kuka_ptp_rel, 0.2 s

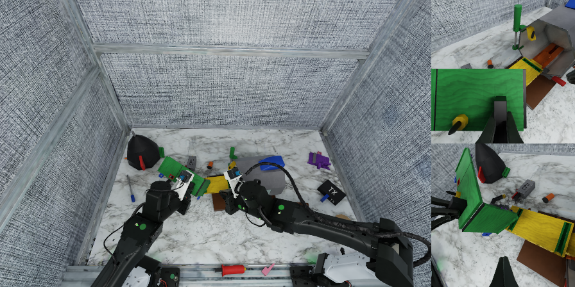R joints 58 82 54 -4 8 26, 245 51 191, 56 64 -53, 58 -76 -31, 0. L joints -21 44 34 -21 10 9, 258 171 201, 73 -47 -50, -57 -82 -5, 12. Camera -92 98 900, 63 -3 -78, -1 -100 3

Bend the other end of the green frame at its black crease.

R: PTP_REL {A1 -1.20, A2 -2.02, A3 4.81, A4 -10.30, A5 -2.93, A6 2.91}
L: PTP_REL {A1 0.46, A2 0.19, A3 0.44, A4 -1.41, A5 2.61, A6 4.66}
L: GRIP(0.0)
